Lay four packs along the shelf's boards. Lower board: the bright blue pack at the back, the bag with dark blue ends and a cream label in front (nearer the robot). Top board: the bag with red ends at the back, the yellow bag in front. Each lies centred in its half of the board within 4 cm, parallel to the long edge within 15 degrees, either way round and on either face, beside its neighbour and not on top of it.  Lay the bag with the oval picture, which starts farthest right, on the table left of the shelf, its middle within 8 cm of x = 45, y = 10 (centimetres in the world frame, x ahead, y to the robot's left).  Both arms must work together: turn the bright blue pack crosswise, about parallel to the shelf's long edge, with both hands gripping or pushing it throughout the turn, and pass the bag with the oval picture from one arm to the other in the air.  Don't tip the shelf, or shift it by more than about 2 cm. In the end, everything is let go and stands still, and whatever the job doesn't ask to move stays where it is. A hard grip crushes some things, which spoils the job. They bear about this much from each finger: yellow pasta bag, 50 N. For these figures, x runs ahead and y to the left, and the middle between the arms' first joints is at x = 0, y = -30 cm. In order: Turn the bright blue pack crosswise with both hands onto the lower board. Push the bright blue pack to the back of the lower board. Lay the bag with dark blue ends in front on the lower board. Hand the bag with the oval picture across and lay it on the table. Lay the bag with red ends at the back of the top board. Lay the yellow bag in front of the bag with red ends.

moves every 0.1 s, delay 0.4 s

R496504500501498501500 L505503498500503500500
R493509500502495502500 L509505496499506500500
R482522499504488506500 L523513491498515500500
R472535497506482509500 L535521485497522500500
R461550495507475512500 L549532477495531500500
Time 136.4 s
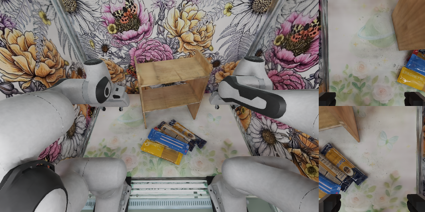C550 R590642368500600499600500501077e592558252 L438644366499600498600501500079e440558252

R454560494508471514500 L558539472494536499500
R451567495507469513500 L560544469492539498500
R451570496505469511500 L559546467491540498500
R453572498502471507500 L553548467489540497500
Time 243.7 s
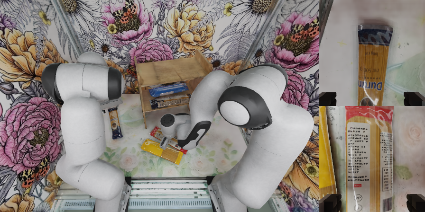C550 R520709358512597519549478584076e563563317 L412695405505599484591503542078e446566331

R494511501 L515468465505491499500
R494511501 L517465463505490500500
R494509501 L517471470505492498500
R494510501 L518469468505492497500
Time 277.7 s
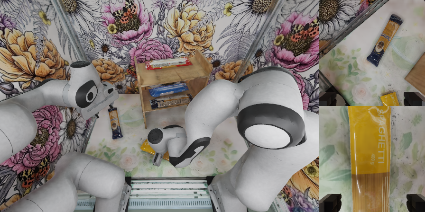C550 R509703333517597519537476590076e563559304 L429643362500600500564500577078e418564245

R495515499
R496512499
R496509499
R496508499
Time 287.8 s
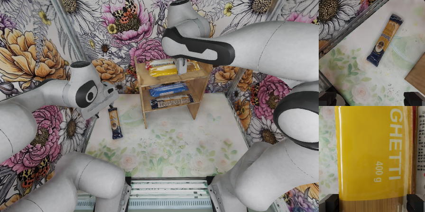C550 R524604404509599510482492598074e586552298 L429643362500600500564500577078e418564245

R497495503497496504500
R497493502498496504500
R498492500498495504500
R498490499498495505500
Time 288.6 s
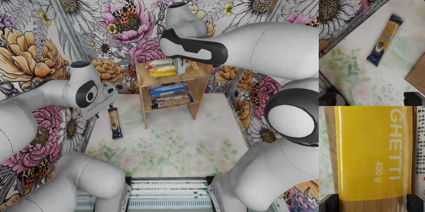C550 R524607407509599509482493598073e583553301 L429643362500600500564500577078e418564245

R499489497498496504500
R499489497498496504500
R500489496498496504500
R500490496498496504500
R500490496498496504500
R500490496498496504500
R500492496498495505500
R500495495497495506500
R501498495497495506500
R502500494498495506500
R503503494498495505500
R503505494498495505500
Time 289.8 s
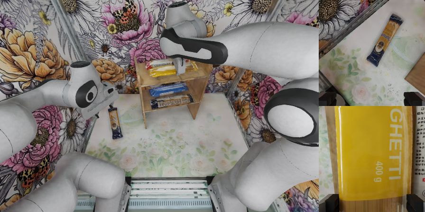C550 R523607407508599509481493598073e583553301 L429643362500600500564500577078e418564245

R503505493498496505500
R503505493499496504500
R504502493499497504500
R504499493499497504500
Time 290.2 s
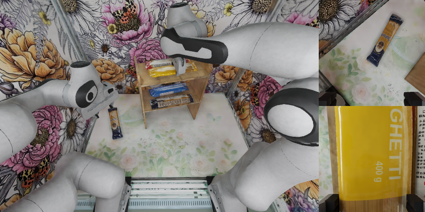C550 R523608407506600508479494598073e583553301 L429643362500600500564500577078e418564245

R504496493499497504500
R504495494499497504500
R504494493499497504500
R504494493499497504500
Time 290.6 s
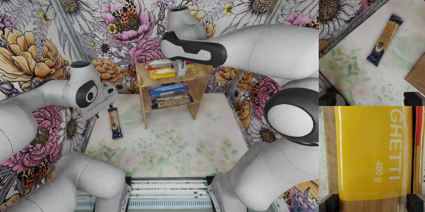C550 R523611407505600507478494597073e583553301 L429643362500600500564500577078e418564245

R503494493499497504500
R503494493499497504500
R503494493499497504500
R504500492498497503488
R504501492497497503488
R505501492498498502488
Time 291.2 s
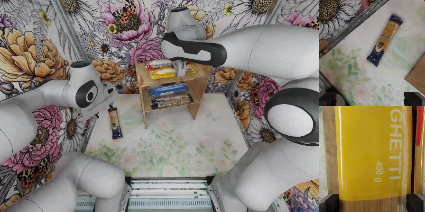C550 R523611407505600507478494597073e583553301 L429643362500600500564500577078e418564245

R500500500500500500488
R500500500500500500488
R500500500500500500488
R500500500500500500488
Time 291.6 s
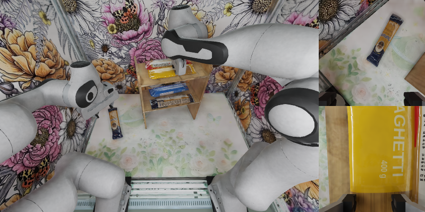C550 R523609407504600508477493597047e583553301 L429643362500600500564500577078e418564245

R500500499500500500488
R500500499500500500493
R500500499500500500492
R501500499500500500493
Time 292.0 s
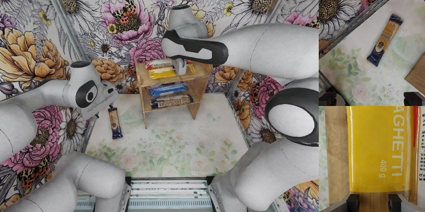C550 R523609408503600508477493597022e583553301 L429643362500600500564500577078e418564245

hold
hold
R501495499
R500489499
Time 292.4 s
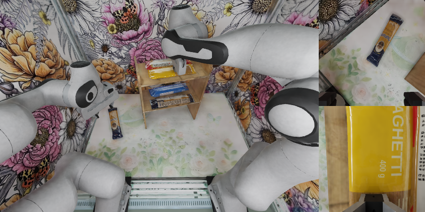C550 R523609408503600508477493597000e583553301 L429643362500600500564500577078e418564245

R500476499
R501466498
R503454496498500499540
R505446495498500499540
R519452487498500499540
R533461479499499499540
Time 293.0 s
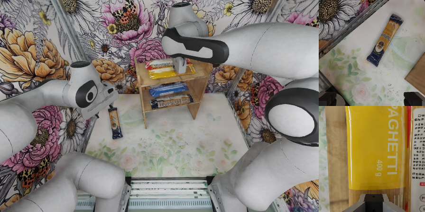C550 R522606408503600509478491597000e584553301 L429643362500600500564500577078e418564245

R550473469499499499530
R564481459499498499513
R572486452
R575489447
